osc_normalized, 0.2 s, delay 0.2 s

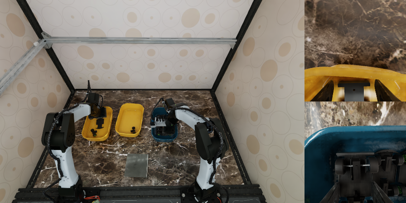R 336 -141 53, 3 25 -97, 100 -5 2, 50. L 484 297 22, 45 6 -89, 15 -99 1, 64. Camera -116 -44 866, 65 -2 -76, -2 -100 2

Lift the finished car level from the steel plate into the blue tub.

[-0.001, 0.000, -0.042, 0.000, 0.000, 0.000, 0.04, 0.000, 0.000, 0.000, 0.000, 0.000, 0.000, -0.37]
